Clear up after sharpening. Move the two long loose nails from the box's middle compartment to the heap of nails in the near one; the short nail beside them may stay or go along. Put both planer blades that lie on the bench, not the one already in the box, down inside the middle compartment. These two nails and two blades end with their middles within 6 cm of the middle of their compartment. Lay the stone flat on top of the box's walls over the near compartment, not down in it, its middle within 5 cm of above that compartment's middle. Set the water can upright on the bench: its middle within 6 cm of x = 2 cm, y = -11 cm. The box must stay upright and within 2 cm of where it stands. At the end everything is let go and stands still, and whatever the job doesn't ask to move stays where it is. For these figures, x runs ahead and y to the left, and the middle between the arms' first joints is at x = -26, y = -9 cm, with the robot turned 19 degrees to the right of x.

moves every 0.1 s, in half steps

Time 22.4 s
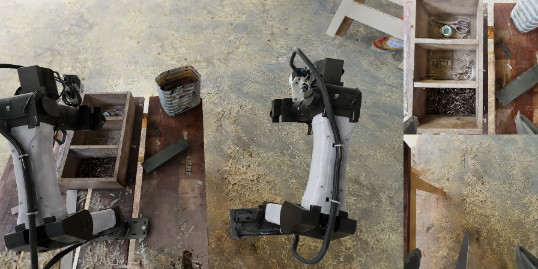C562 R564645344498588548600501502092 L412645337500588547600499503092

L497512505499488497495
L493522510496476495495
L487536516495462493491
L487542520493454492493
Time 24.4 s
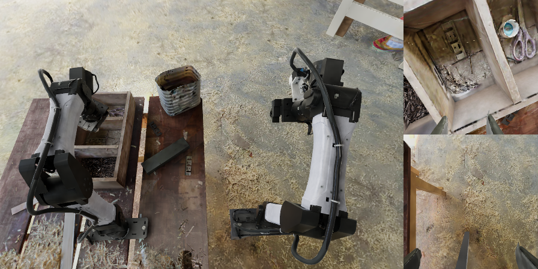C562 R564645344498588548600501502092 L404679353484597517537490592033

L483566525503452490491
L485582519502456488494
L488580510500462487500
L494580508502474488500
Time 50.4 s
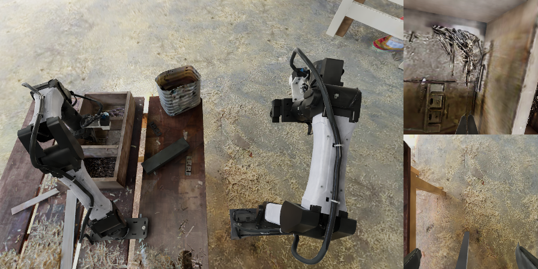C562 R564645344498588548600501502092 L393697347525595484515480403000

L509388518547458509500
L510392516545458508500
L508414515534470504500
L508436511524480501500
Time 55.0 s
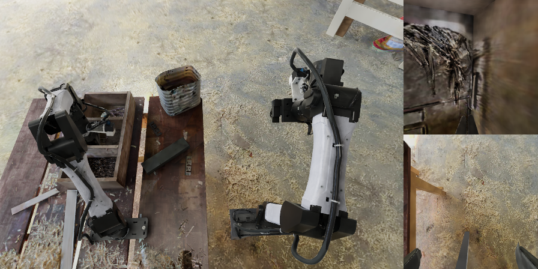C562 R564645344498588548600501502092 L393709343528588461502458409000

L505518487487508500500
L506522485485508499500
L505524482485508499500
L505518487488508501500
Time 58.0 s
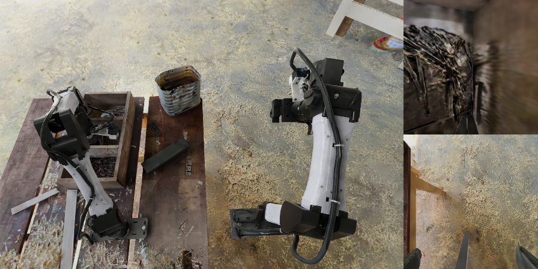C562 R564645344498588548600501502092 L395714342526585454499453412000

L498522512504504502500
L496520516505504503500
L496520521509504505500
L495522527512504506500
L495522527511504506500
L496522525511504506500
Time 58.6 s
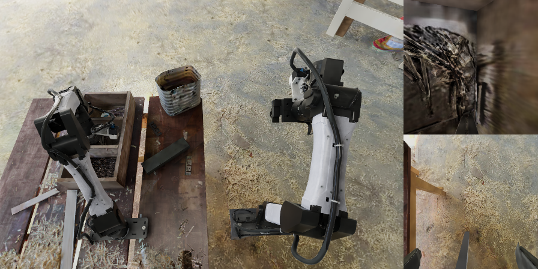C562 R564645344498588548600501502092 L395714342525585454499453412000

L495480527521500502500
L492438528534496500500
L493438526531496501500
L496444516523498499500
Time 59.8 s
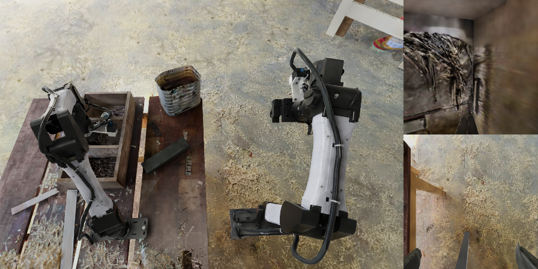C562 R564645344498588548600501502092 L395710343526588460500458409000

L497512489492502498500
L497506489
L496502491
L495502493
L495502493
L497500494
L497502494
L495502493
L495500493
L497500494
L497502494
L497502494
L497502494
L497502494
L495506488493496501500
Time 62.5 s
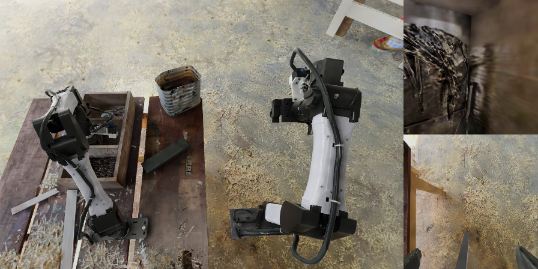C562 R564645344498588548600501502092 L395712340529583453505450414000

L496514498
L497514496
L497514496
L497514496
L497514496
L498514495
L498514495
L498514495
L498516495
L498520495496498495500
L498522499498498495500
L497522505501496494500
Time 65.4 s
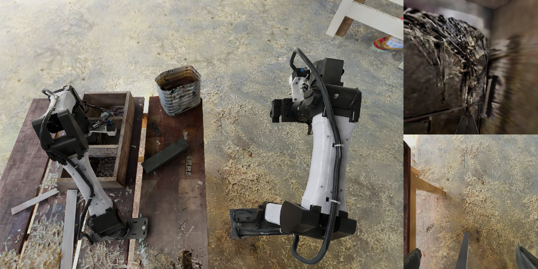C562 R564645344498588548600501502092 L392714344529586459509455411000

L498456499509502500500
L506464492501504498500
L510478489496504498500
L509490487495504497500
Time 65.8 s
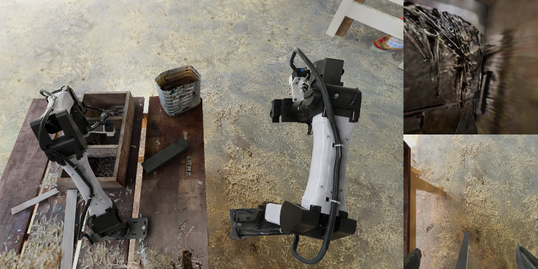C562 R564645344498588548600501502092 L392713343530586458509453412000

L509498482493504496500
L511498483493504496500
L512504481489504494500
L515508481488504494500
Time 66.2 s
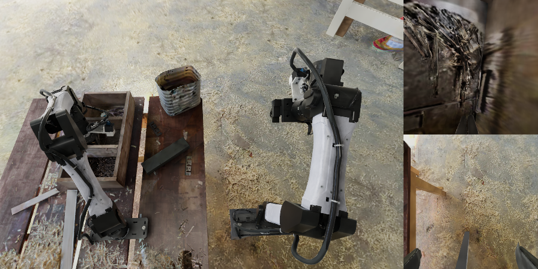C562 R564645344498588548600501502092 L391713343529586457509453412000

L515512481488504494500
L516518479486504493500
L516524477484504492500
L516526477483504489500
L517530475483504489500
L519530476483502489500
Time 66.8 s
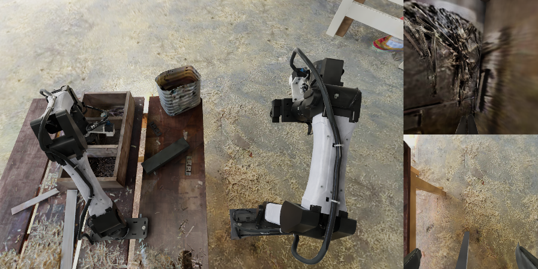C562 R564645344498588548600501502092 L391713343529585456509452413000

L518530478483502489500
L518530478483504489500
L519530476483504489500
L519530476483502489500
L519530476483504489500
L519530476483502489500
L517530475483502489500
L519530476483504489500
L519530476483504489500
L519530476483502489500
L519530476483502489500
L519530476483502489500
L500500500500500500500
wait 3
L500490500498504508500
L499480502496508516500
L501486494493510517500
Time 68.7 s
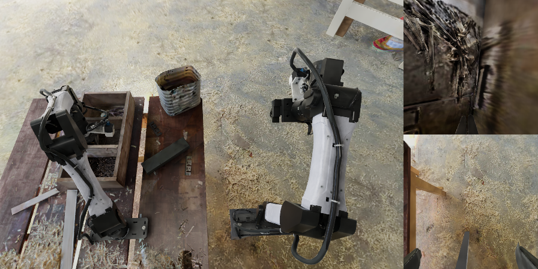C562 R564645344498588548600501502092 L390713342526585455510451413000

L506490488490510515500
L514492491492510511500
L518498491492510507500
L523502494492510503500
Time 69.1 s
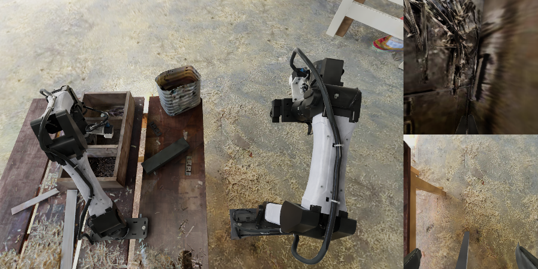C562 R564645344498588548600501502092 L388713341521585452512449415000

L525506495493508501500
L528510494492508498500
L529516492490508497500
L531518493488508496500
L530522491488508496500
L530522491488510496500
L530522491488510496500
L531522492488510496500
L531522492488508496500
L531522492488508496500
L531522492489508494500
L531522492489510494500
L531522492488510494500
L531522492488508496500
L531522492488508496500
L531522492488508496500
L531522492489510494500
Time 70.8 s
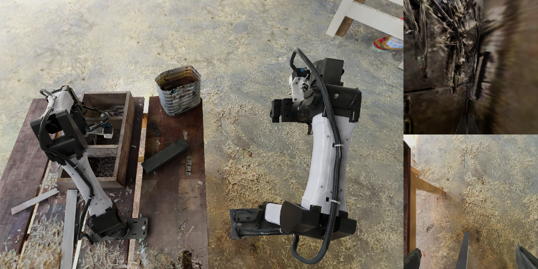C562 R564645344498588548600501502092 L387713341520585452513449415000

L531522492489510494500
L531520489488508494500
L529520488488508494500
L529520488488508494500
L529520488488508494500
L529520488488508494500
L529520488488508494500
L526516489489506494500
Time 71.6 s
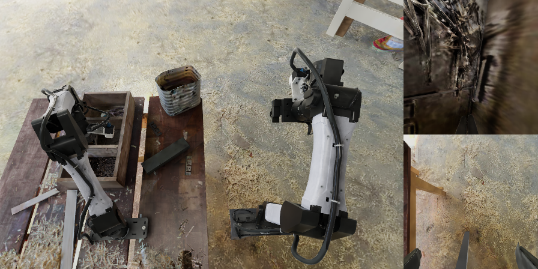C562 R564645344498588548600501502092 L388713342520586452512450414000

L524514488489506494500
L524516488489506494500
L525516486488506494500
L525516486488506494500
L524516488489506494500
L524514488489506494500
L524514488489506494500
L524516488489506494500
L524516488489506494500
L510494498500504500500
L494472511511500506500
L502472510509502505500
L510468507507504504500
L514470503505506503500
L515472501504506502500
L514474498504506502500
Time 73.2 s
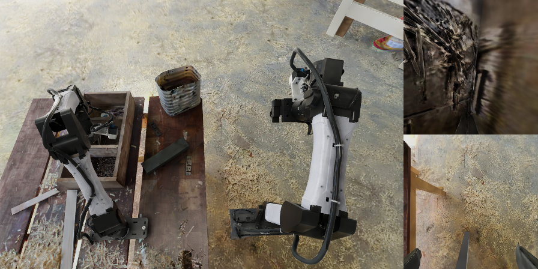C562 R564645344498588548600501502092 L391714341518584449508447416000

L500476500505500503500
L500500500500500500500
L500500500
hold
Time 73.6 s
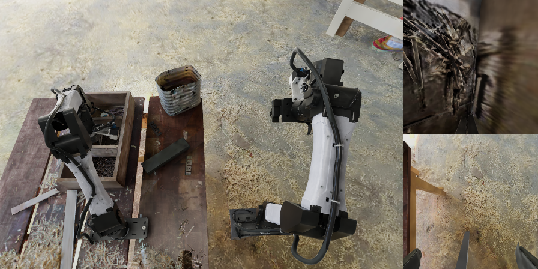C562 R564645344498588548600501502092 L392714341516583447507445416000

L497488501
L497488501
L497488501
L499490502
L496480503507494499500
L494472503511494501500
L493466505512494502500
L490460506514494503500
L490460506514494503500
L490460506514494503500
L493464505512494502500
L495468506512496502500
L495468506512496502500
L493468505512494502500
L493468505512494502500
L493468505512494502500
L493468505512494502500
L493468505512494502500
L493468505512494502500
L493468505512494502500
L493468505512494502500
L493468505512494502500
L493468505512494502500
L493468505512494502500
L493468505512494502500
L486454509516492504500
L482442513522490505500
L478418525536486505500
L474394536549482505500
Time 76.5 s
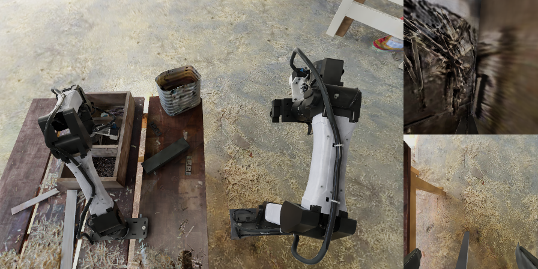C562 R564645344498588548600501502092 L392714341517584448508446416000

L473390538555480504500
L472388544558482505500
L482408534545488505500
L491430522528494503500
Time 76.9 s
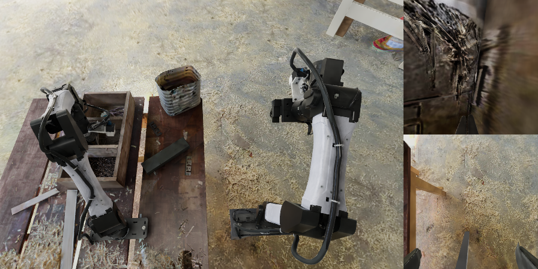C562 R564645344498588548600501502092 L391711342523587457512453413000

L496448512519498503500
L497456510514498503500
L494460511512498502500
L494462512512498504500
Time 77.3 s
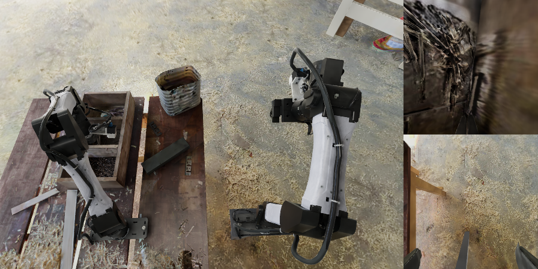C562 R564645344498588548600501502092 L392713341525585453511449415000

L495460513513498505500
L496466512512498504500
L494468511510498503500
L495472506508498502500
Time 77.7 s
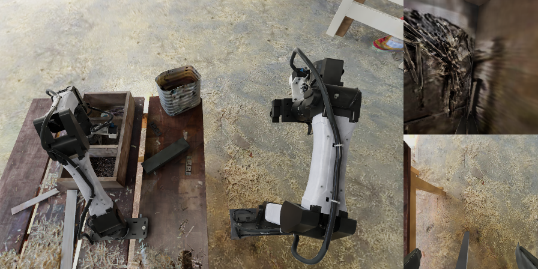C562 R564645344498588548600501502092 L393713340525584451510448415000

L493476505505498503500
L492478503504498502500
L490478502505496503500
L490478502505496503500
L490478502505496503500
L490478502505496503500
L490478502505496503500
L490478502506496501500
L490478502506496501500
L490478502505496503500
L490478502505496503500
L490478502505496503500
L490478502506496501500
L490478502506496501500
L490478502505496503500
L489484503505496503500
L491488504504496502500
L489492508506496501500
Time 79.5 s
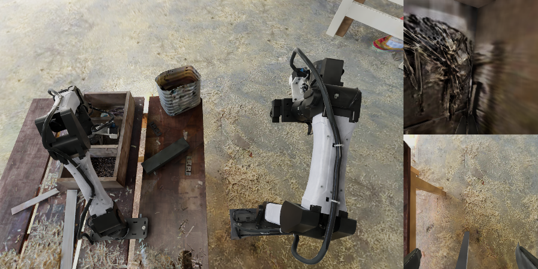C562 R564645344498588548600501502092 L394713340524583450509447416000

L489496512510496503500
L487496516512496504500
L486498518512496504500
L488498519513496505500
L486498522516496504500
L485500524516496504500
L485500528518496505500
L485500528518496505500
L486500527518496505500
L486500527518496505500
L486500527518496505500
L485500528518496505500
L485500528518496505500
L486500527518496505500
L486500527518496505500
L486500527518496505500
L485500528518496505500
L485500528518496505500
L486500527518496505500
L486500527518496505500
L485496528520496506500
L484492530520496506500
L484488530521496507500
L483486532523496508500
L483484532523496508500
L483480532523496508500
L483478532525496508500
L482476534525496508500
L482474534527496509500
L482472534527496509500
L482472534527496509500
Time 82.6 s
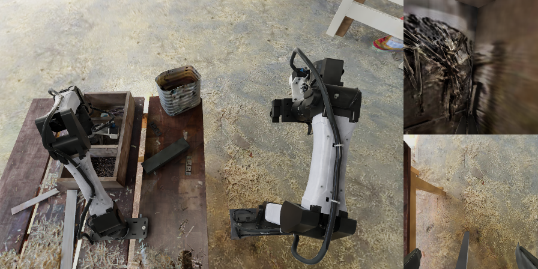C562 R564645344498588548600501502092 L394713340523583450509447416000

L482472534527496509500
L482472534525496508500
L482472534525496508500
L482472534525496508500
L482472534525496508500
L482472534525496508500
L482472534525496508500
L482472535525496508500
L482472535525496508500
L482472535525496508500
L482472535525496508500
L482472534525496508500
L500500500500500500500
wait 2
L497510505506498501500
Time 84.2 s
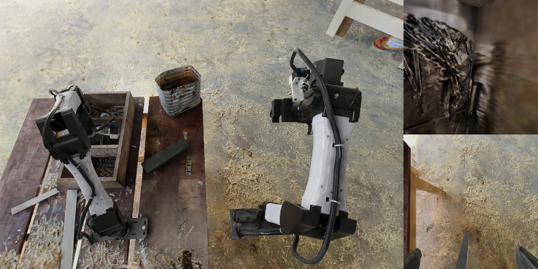C562 R564645344498588548600501502092 L394713340522583449509447416000

L497510505506498501500
L498508504
L491500518514498503500
L484492530523496508500
L480488539529496509500
L478482547535498511500
L477478549535498511500
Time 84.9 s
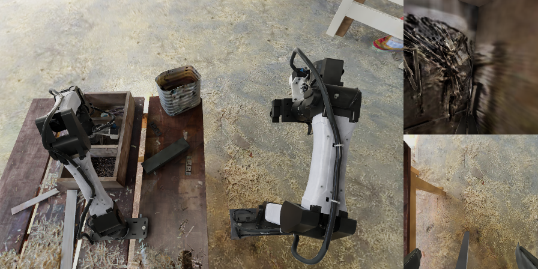C562 R564645344498588548600501502092 L394713340522584451509448415000

L479476550535498511500
L478468552536498512500
L478462552538498513500
L478446556543496513500
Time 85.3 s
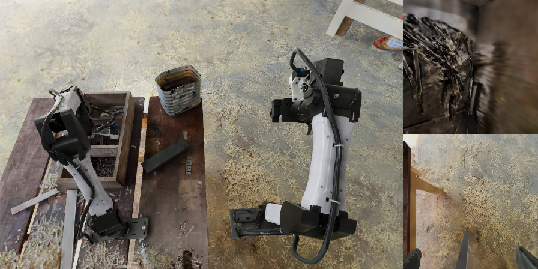C562 R564645344498588548600501502092 L394713340521585452509449414000

L477430558547494513500
L476418560550492512500
L478406556551490511500
L484416535535492502500
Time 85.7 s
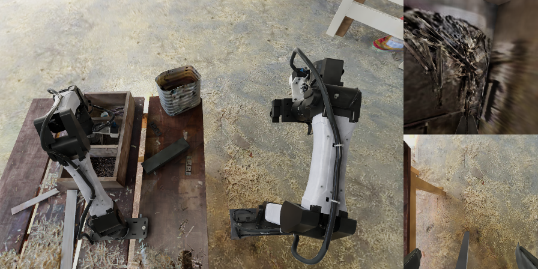C562 R564645344498588548600501502092 L393714344520589458511456411000

L488428528529496501500
L486438522524498501500
L482440522524498501500
L484448519521498499500
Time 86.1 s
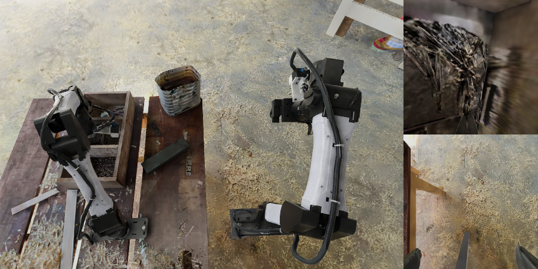C562 R564645344498588548600501502092 L394714343523588457510455411000

L483452516518498500500
L482456518518498500500
L482462518518498500500
L482466518518498500500
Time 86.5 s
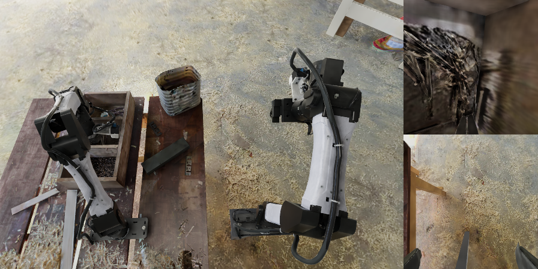C562 R564645344498588548600501502092 L395714342524586455508452413000

L480472517516498499500
L480474517516498499500
L480472517518498500500
L481472519518498500500
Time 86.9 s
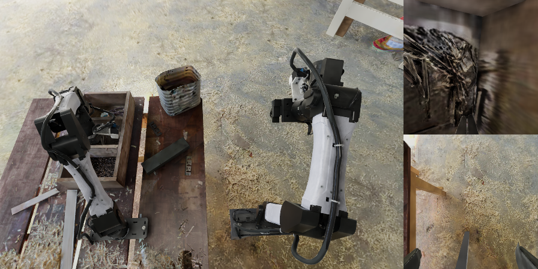C562 R564645344498588548600501502092 L395714342525585454507451413000

L481472519517498502500
L481474519517498502500
L481472519517496502500
L481472519517496502500
L481474519517496502500
L481472519517496502500
L479472518517496502500
L481474519517496502500
L481472519517496502500
L481472519517496502500
L479474518517496502500
L477448526527496505500
L475422534536496505500
L472398542544496507500
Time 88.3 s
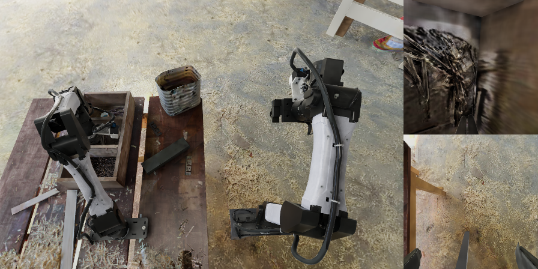C562 R564645344498588548600501502092 L395714342526585454507451413000

L470376550554496510500
L473342547564486511500
L472346544562486512500
L475364539554490513500
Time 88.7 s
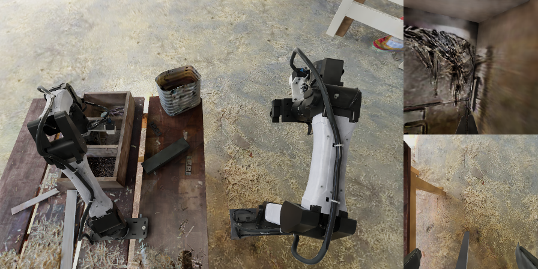C562 R564645344498588548600501502092 L394707344528589465510461409000

L482360531554484513500
L485346528562476512500
L484350526559478513500
L486344522562472514500
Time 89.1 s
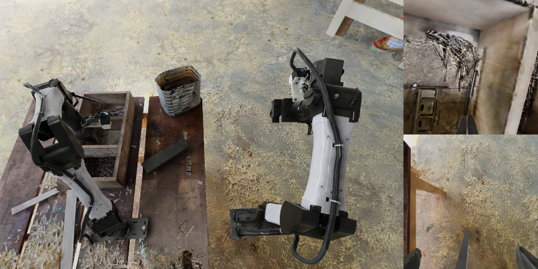C562 R564645344498588548600501502092 L394697345529593478517473405000

L490358515559464513514
L492358507557454512506
L494364499553448512500
L498376495548444512500
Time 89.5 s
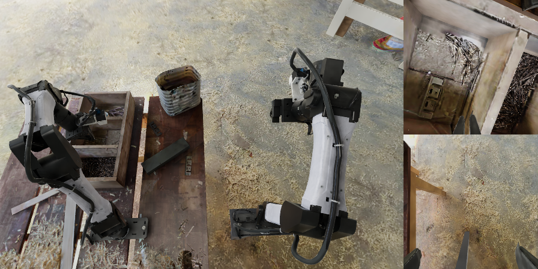C562 R564645344498588548600501502092 L395690345530595496535485408003

L499390488542442511500
L499398484539440511505
L498402483537440510506
L498404483536438510505
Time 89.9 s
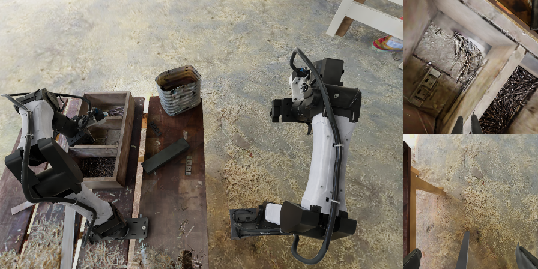C562 R564645344498588548600501502092 L396688341527596508558490419006

L496408482536438510500
L496412482533438510500
L497412480533438510500
L494412481533438510500
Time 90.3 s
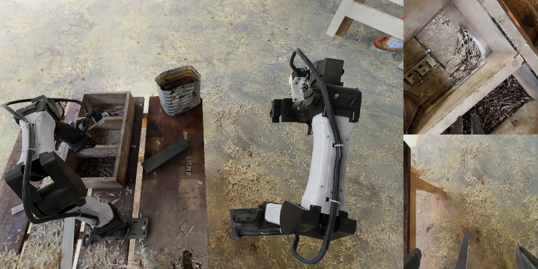C562 R564645344498588548600501502092 L398688337523596516578492438007

L492414480533438510506
L491416479532436512506
L491420479532438512505
L489422478531438514500
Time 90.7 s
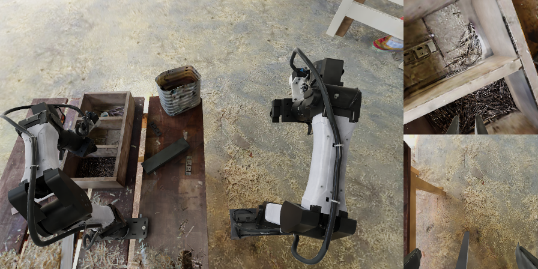C562 R564645344498588548600501502092 L400687332517596523592493461014

L488426480531440514500
L488432480531440514500
L489444483531442514500
L489454483531444514500
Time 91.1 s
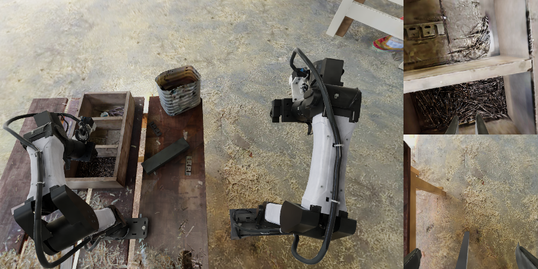C562 R564645344498588548600501502092 L400690328509596528599494487014

L487460491528458515500
L484460501528472515500
L482456509527482517500
L484452510529488517500
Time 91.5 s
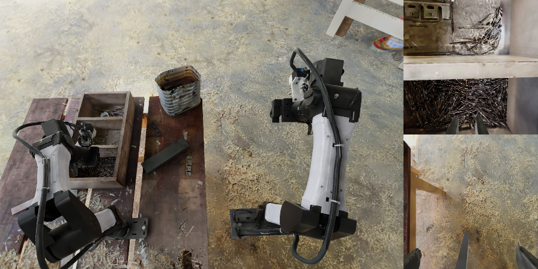C562 R564645344498588548600501502092 L401696325506596528600494500014

L484446514529490517500
L483442516529492517500
L482436518531494518500
L482438518527496517500
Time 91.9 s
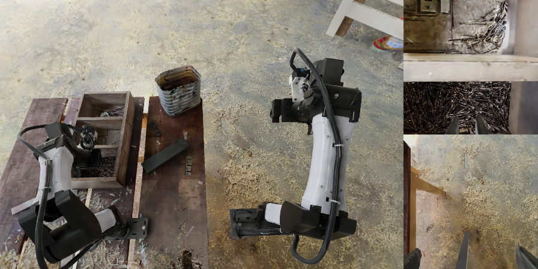C562 R564645344498588548600501502092 L401699325505596527600494502014

L482438518526496516500
L480438521524496515500
L480438521524496515500
L480436521526496516500
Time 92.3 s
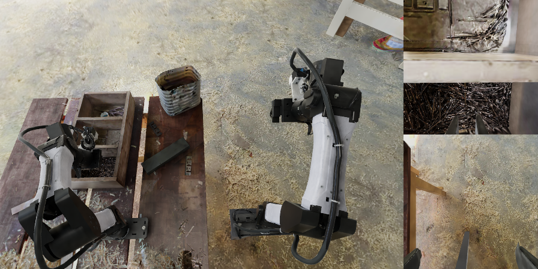C562 R564645344498588548600501502092 L401700324506596526600493502014

L480432521527496517500
L480432521527496517500
L480432521527496517500
L480432521527496517500
L480432521527496517500
L480432521527496517500
L481432519526496516500
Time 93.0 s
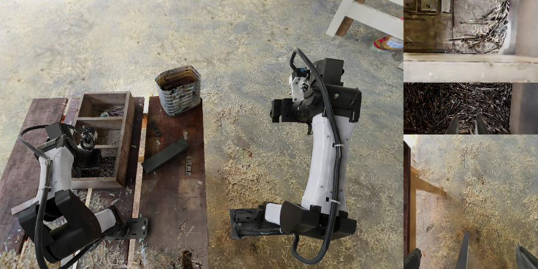C562 R564645344498588548600501502092 L401699325504596528600495503014

L484438519524498515500
L487450516520498510500
L488458514516498508500
L489458512516500508500
L488458514516500508500
L489458512516500508500
L489458512516500508500
L488458514516500508500
L489458512516500508500
L489458512516498508500
L489458512516498508500
L489458512516500508500
L500500500500500500500
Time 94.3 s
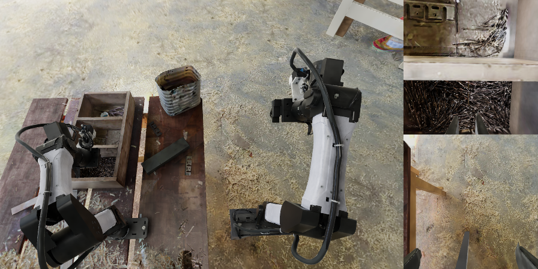C562 R564645344498588548600501502092 L400697325503595530600496503014

hold
hold
L497486501505500503500
L497484501507500504500
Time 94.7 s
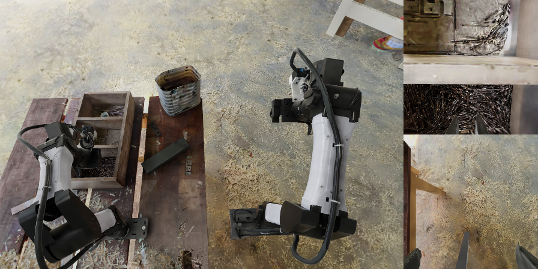C562 R564645344498588548600501502092 L400699325504596528600495503014

L497484501507500504500
L497492505512500506505
L496500507518500509505
L500508504520500510500
L502508501520500510500
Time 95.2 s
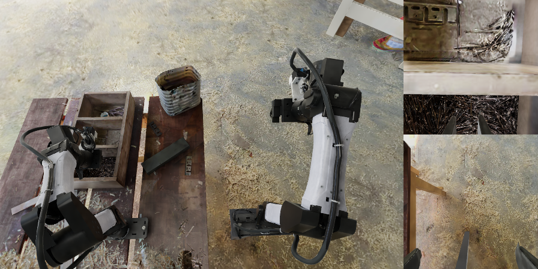C562 R564645344498588548600501502092 L399701327501594535600498503018

L501500498514500507500
L503500499512500506500
L500498504514500507500
L501500503514500507500
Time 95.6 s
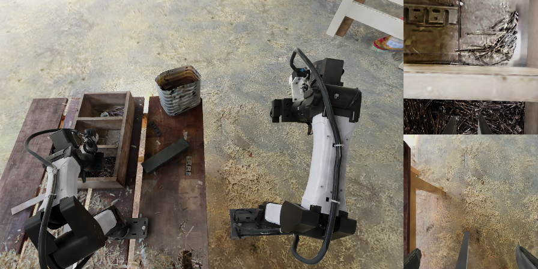C562 R564645344498588548600501502092 L399704327498592539600501503018

L501500503514502507500
L501502503516502508500
L501500503514502507500
L502494501511502506500
